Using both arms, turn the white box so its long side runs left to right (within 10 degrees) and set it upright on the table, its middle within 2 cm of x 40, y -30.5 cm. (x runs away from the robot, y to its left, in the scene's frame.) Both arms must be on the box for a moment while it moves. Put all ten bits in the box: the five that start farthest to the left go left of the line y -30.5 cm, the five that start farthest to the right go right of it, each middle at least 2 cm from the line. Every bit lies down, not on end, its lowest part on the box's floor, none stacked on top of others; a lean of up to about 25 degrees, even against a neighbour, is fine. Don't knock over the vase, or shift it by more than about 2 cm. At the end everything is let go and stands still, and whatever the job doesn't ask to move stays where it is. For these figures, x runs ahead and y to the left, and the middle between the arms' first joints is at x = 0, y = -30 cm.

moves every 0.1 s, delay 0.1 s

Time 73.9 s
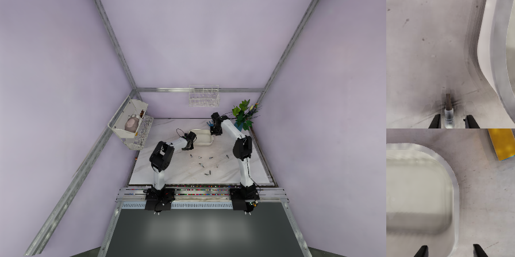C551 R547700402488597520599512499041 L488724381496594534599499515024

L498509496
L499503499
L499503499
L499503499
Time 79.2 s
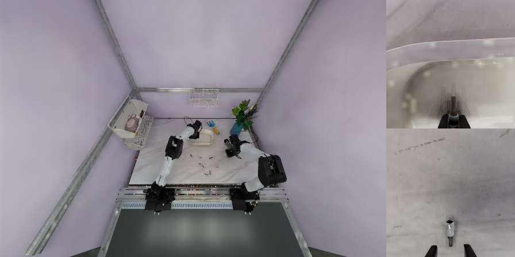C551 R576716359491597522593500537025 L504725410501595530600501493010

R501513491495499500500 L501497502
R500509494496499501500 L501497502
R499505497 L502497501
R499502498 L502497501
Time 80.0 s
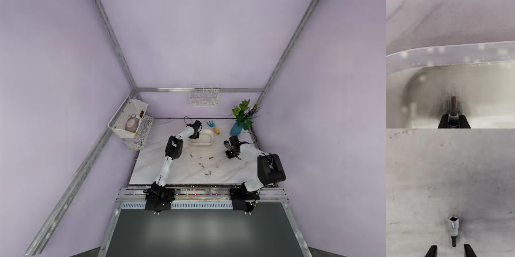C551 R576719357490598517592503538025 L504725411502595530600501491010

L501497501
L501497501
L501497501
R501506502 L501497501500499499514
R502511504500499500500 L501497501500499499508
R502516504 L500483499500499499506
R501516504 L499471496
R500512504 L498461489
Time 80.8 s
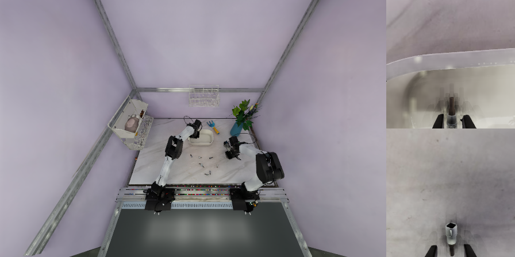C551 R577723357490598516592503538025 L504723411503595531600500491018

R499509505 L498457484
R499507505 L496458480
R499506504 L497462484
R499506504 L499463487
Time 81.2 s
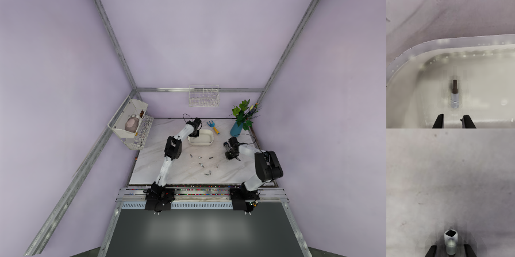C551 R577725357490598515592503539025 L503716409502596529600501491018

R499506504 L500466488
R499506504 L501468487
R499506504 L502468488
R499506504 L502469490
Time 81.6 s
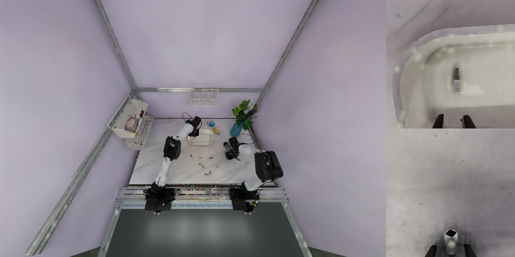C551 R577725357490598515592503539025 L502711407502596529600501492018

R499506504 L502470491
R499506504 L501472491
R499506504 L502472491
R499506504 L502472491
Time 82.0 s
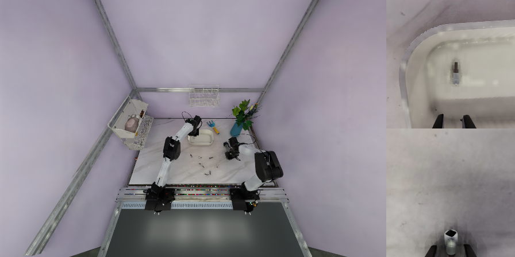C551 R577725357490598515592503539025 L502707406502596528600501492018

R499506504 L502474492
R499506504 L501477493
R499506504 L501479494
R499506504 L502481495
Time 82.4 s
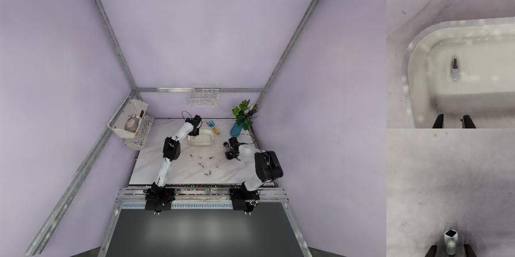C551 R577725357490598515592503539025 L502705405502596528600501491018

R499506504 L502481495
R499506504 L502481495
R499506504 L501483496
R499506504 L500488498
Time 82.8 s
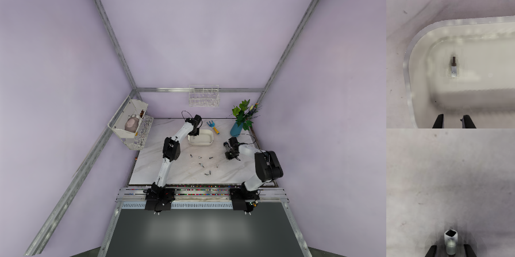C551 R577725357490598515592503539025 L503703404503596529600500492018

R499506504 L499496499
R499506504 L498504500
R499506504 L498506500
R499506504 L499505501
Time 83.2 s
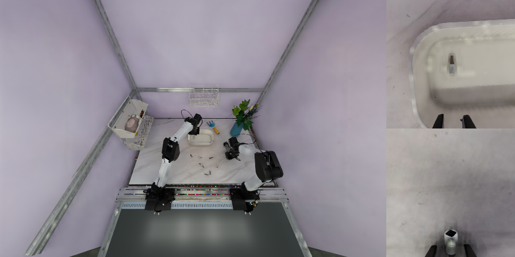C551 R577725357490598515592503539025 L503699403504595531600499492018

R499506504 L499505501
R499506504 L499505501
R499506504 L500505501
R499506504 L500505501
R499506504 L500505501
R499506504 L500505501
R500504502502499500475 L499506491499508501519
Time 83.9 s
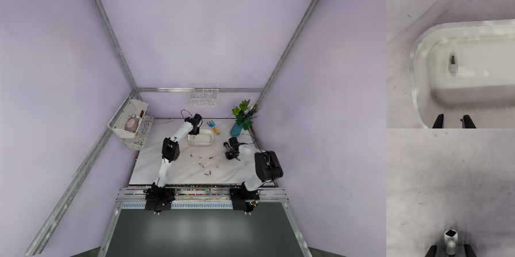C551 R577725357490598515592503539025 L503699403503595531600499492018

R500502500502499500475 L497506481498516501519
R500502498501499500491 L496505468498523501511
R501502496500499500491 L498491464501527497500
R501488499500501500491 L504480468504527494500
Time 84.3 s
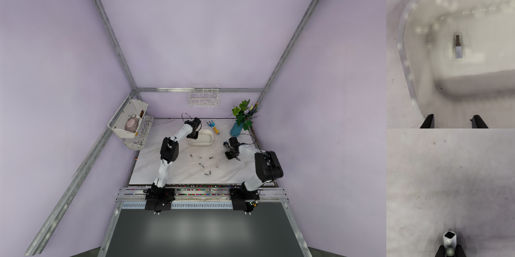C551 R577725358490598518592503539010 L500707395501597523598504480037

R500473501 L509479473505526493500
R500464503500502500491 L512486478504523494500
R500455517503504500491 L513495476502522496500
R500454527504505501491 L513497475501521497500
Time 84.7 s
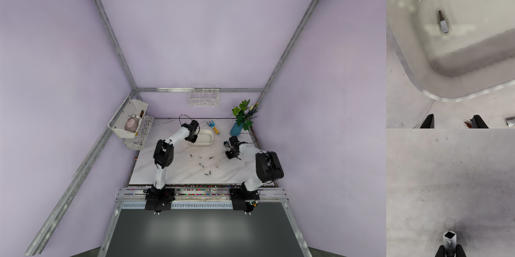C551 R577721358490598516592503539010 L500704386508597524591502460037

R501456531503506501491 L513496473501521496500
R502470520501506500491 L511492481502516495500
R496479519498506500491 L512491482502516495500
R491483520497506500491 L514492481502517495500
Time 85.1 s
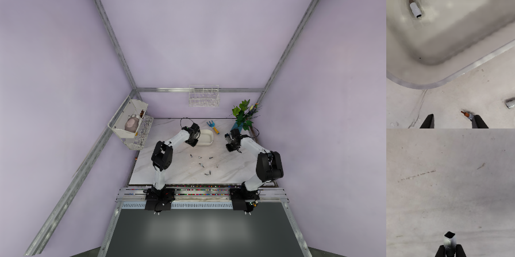C551 R577709368489597522593502536010 L502706379511597520584502445037

R487478531499507500491 L516496476501520496500
R479477533502507500491 L518497474500521496500
R471480530502507499491 L519496477501521496500
R467485526501507499491 L519496479501520496500
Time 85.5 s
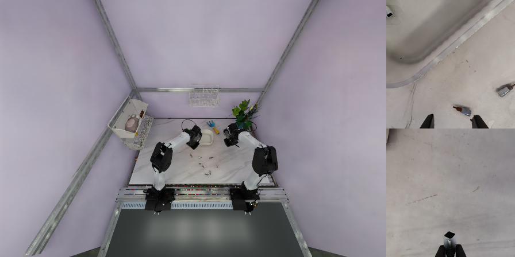C551 R573704378489597522595504532010 L505707373514597517574502432037

R478490517500507499491 L514494484501515496500
R478492516500508499491 L514495485501515496500
R475492516501508498491 L514495484500516496500
R466490523502508498491 L515497481500519496500
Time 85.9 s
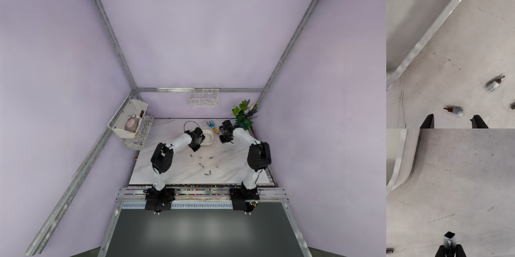C551 R564702385489597522596504529010 L509708368516598515563502423037

R473491517502506498491 L513496484500515496500
R475492517502507498491 L512498484499516496500
R475492517502509498491 L512499485499517496500
R468492523503509498491 L513501483499519497500
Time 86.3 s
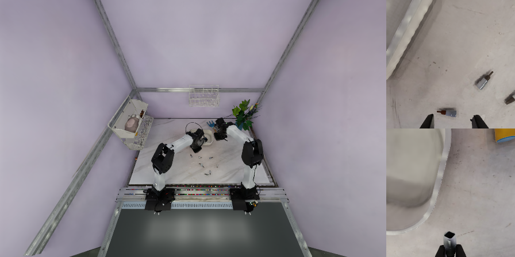C551 R553701391490597523596504526010 L512709365517598512552501415037

R463494523503509498491 L514504482499522497500
R463497522503509498491 L513507482498523498500
R472498518502509498491 L511508484498521498500
R477504518502510498491 L510512485497523499500
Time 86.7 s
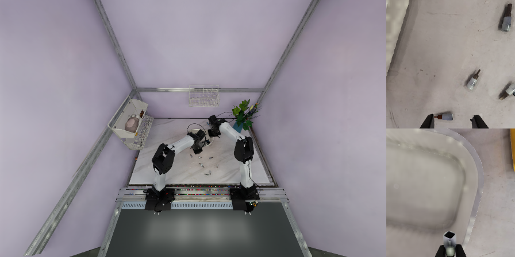C551 R541701399490596526598504522010 L516709361519598510536502407037

R480510519503511498491 L510517484496525499500
R486517518503511498491 L510520485496528500500
R492522515504511497491 L509519486496530499500
R497521513504509498491 L508517487497531499500
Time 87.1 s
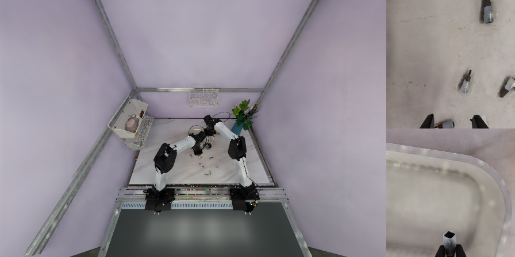C551 R535707404493596527599503514010 L517714358519598505516502401037

R498518515505507498491 L507514489497531499500
R498519514505505499491 L507514491497526498500
R499521513504504498491 L507515492497520497500
R499521511503503498491 L506516492497513497500
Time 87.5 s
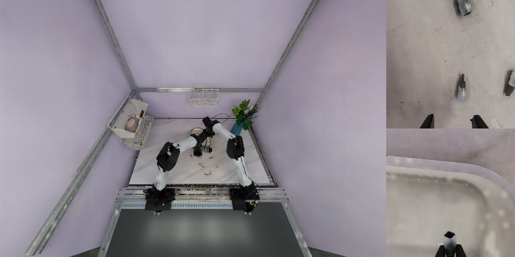C551 R534713407494596528599503510010 L518719357517599500491501400037

R500518512503503498491 L506516493497509496500
R500512510503503498491 L505514492497506496500
R500510509503502498491 L503515490496504497500
R500508508503502498491 L503514490496503497500
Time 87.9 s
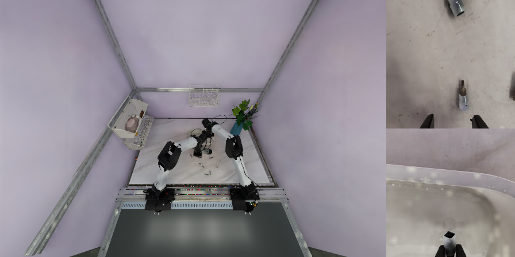C551 R534718408494596528599503510010 L519722357517599499484502401037

R500508508503502498491 L503515490496503497500
R501506507503502498491 L503513490496503498500
R501507507503502498491 L503513490496503498500
R501508507503502498491 L503513490496503498500
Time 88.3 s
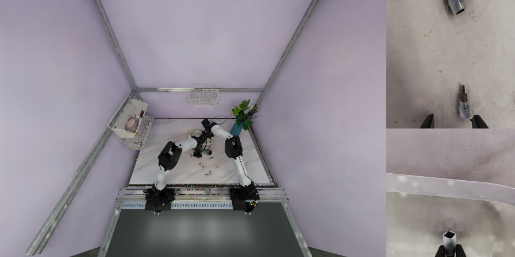C551 R533720409494596529599503510010 L519725357517599499483502401037

R502510507502502498491 L502514490496503498500
R502509505502502498491 L502512489495502498500
R503507504502502497491 L502510489495502498500
R503503504502502498491 L502507490495502498500
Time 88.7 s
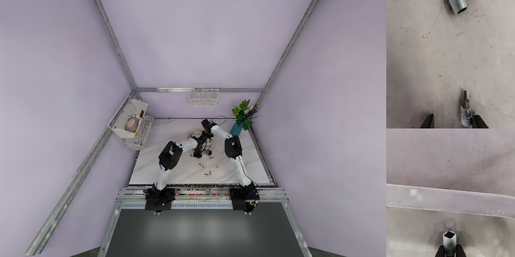C551 R533722410494595529599503510010 L519727357517598499483502401037

R503501505502502498491 L502506489496502498500
R503501505502502498491 L502506489496502498500
R503501505502502498491 L502506489495502498500
R502501504502502498491 L502504491496502498500
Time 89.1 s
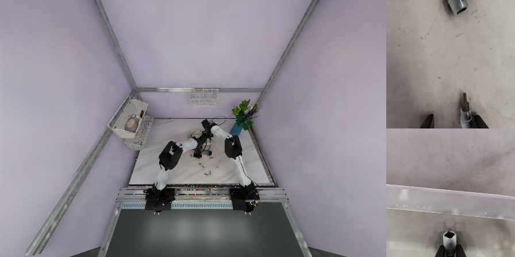C551 R533723410494595529599503510010 L519727356518598499483502402037

R502500504502502498491 L501504491496502498500
R500498503 L502504491496502498500
R499498502 L501504491496502498500
R499498502 L501504491496501498500
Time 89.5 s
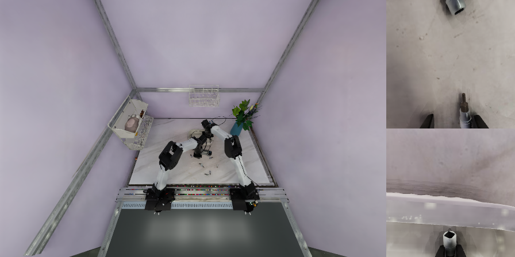C551 R534723411497595531600501509010 L519727356518598499482502402037

R499499501 L500504493497501499500
L499504494
R498499500 L499504495
L498504496
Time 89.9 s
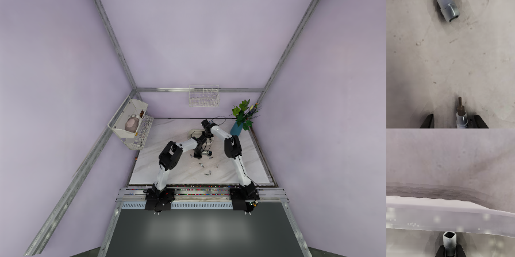C551 R534723411497595531600500508010 L520727355520598497481501402037

L498504496
L498504497
L498504497
L498504497
L497504497
L497504497
L497503497
L497504497
L497504497
R500498499500500501514 L497504497499500502462
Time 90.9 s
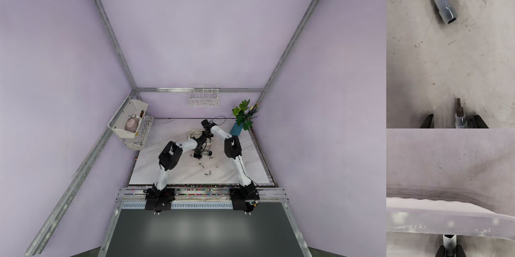C551 R534723411497595531600500508010 L520727355521598497481501402037

R500497499500500501509 L497504497499500502462
R500484494499500501507 L497501500500500502485
R500469488 L496500500500500503490
R500464487 L496501500499500503490
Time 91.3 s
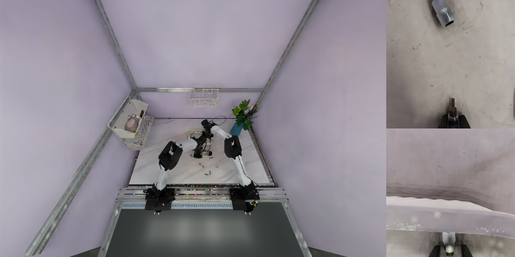C551 R534723411498595530600500508019 L520727355522597496481500402010

R501444484 L495486501499495502490
R500425480501500503500 L494472502499490501490
R499431484503500504500 L495473502499490501490
R505442483501501505500 L492463512501484499490
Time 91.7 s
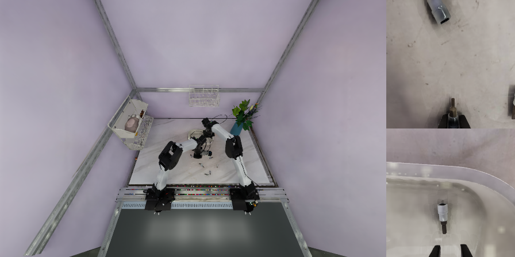C551 R535713408499596528600499507019 L519727353520598493483497401010

R514461479497501505500 L490453523504478497490
R521477478494502505500 L488446533507473495490
R525485478493502505500 L484444541508470494490
R527488482494503506500 L482448543508469494490
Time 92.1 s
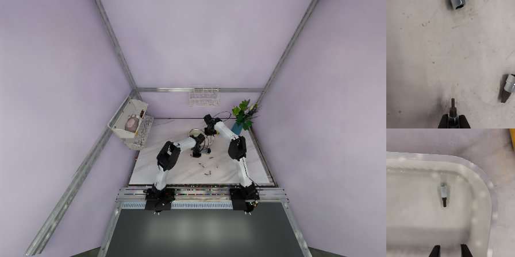C551 R538703404496596527600503505019 L516722356521598494500494400010

R524488485495502506500 L481452543507468495490
R518488486496502507500 L482455544507468495490
R515488487496501508500 L484455546508469495490
R508487489498500506500 L488456550510469495490
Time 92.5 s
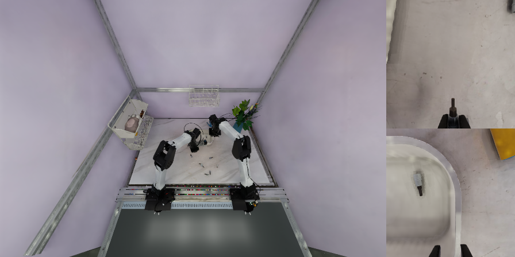C551 R547704401494598521600506499019 L511714367525597501528493404010

R503486492499499505500 L492458552510468496490
R499486493500498504500 L496464552509468497490
R499486492501497503500 L499472553508467499490
R499486493501497503500 L499482550507467500490
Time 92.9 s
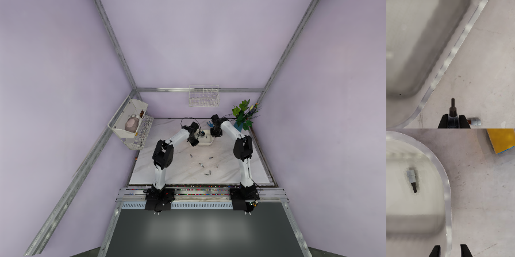C551 R549704400492598519600509497019 L510705379529595512552495415010

R499486494501498503500 L499487548507466501490
R499487496501498502500 L498488546508466501490
R500493496 L499488545509465500490
R501499497 L497491542510465500490
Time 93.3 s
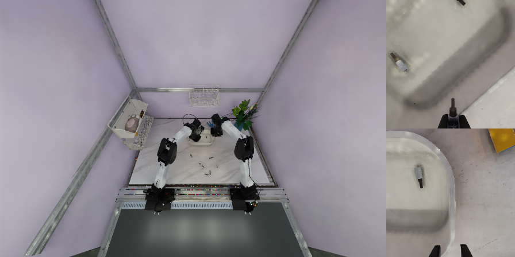C551 R548700399489597520599511499019 L512706391524595520574495433010

R501502498 L497494540510465500490
R501503499 L498495536512466500490
R501502500 L499495534513466500490
R501502500 L498495532514466500490
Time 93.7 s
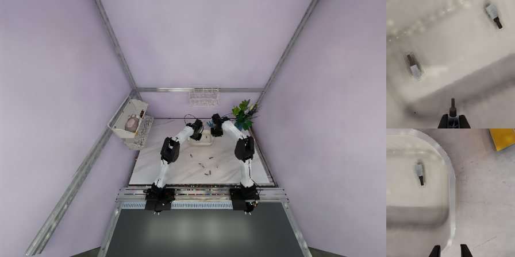C551 R548700398489597520599511500019 L512711397516595526590496457010

R501502500 L497495531514465500490
L496498532514472500490
L496499533513480500490
L496498533513487500490
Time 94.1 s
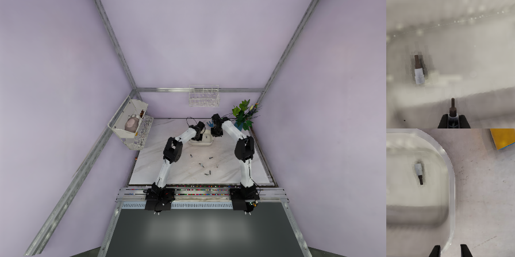C551 R548700398489598519599511500019 L512717400508595531598498480010

L496497533512491501490
L496496532511492501490
L496494531511493501490
L496489529511494500490
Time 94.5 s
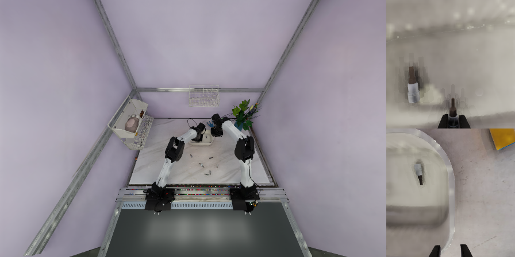C551 R548700398489598519599511500019 L512724403506594532599499484010

L495486528511494500490
L495485528512494500490
L494488528511495501490
L493488527510495501490
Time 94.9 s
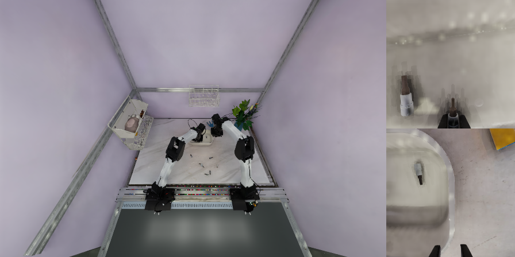C551 R548700398489598519599511500019 L513725404507594534599498484010

L492490526509494502490
L492493526509494502490
L491496525508495502490
L490496523508495503490
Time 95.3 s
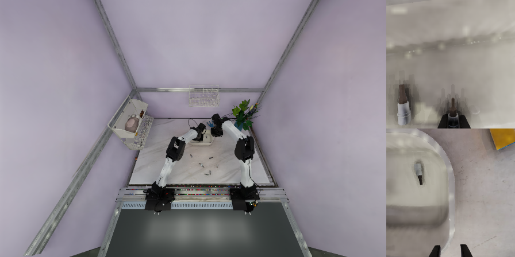C551 R548700398489598519599511500019 L514725406508593535599497484010

L489495522507495503490
L489496520507495503490
L489496519507495503490
L488496519507495503490
